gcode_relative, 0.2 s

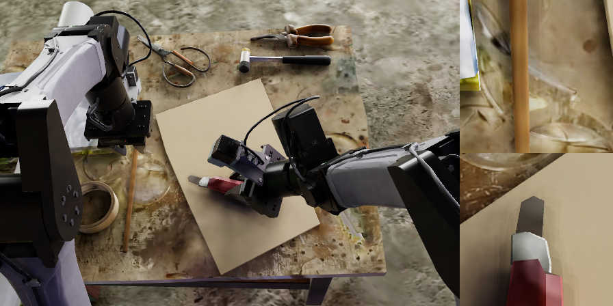R 330 75 19, 19 74 -64, 97 -24 1, 32. L 387 251 57, 0 1 -100, 6 -100 -1, 31. Camera -19 13 720, 51 9 -86, 4 -100 -8

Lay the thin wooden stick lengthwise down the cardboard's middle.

T1 G91 G1 X0.0 Y0.0 Z0.0 A0.0 B0.0 C0.0 S0.0
T2 G91 G1 X2.7 Y3.9 Z-8.8 A0.1 B-1.1 C-0.6 S31.9
